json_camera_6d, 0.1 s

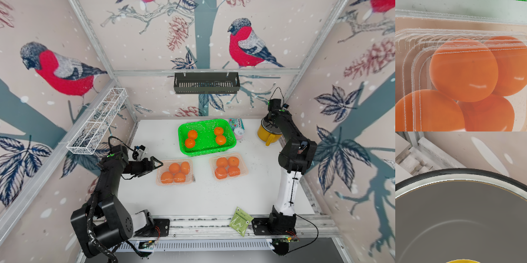R 528 -66 896, 56 10 82, 64 59 -50, 37. L -228 193 707, 61 22 76, 75 -45 -47, 93. Camera 804, -1 -64 -77
{"right": {"position": [0.528, -0.066, 0.896], "rotation": [0.533, -0.803, -0.267, 0.636, 0.588, -0.499], "gripper": 0.037}, "left": {"position": [-0.228, 0.193, 0.707], "rotation": [-0.245, -0.865, 0.439, 0.755, -0.454, -0.473], "gripper": 0.093}}

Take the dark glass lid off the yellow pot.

{"right": {"position": [0.526, -0.058, 0.900], "rotation": [0.540, -0.807, -0.241, 0.643, 0.580, -0.500], "gripper": 0.030}, "left": {"position": [-0.228, 0.193, 0.707], "rotation": [-0.245, -0.865, 0.438, 0.755, -0.453, -0.473], "gripper": 0.093}}
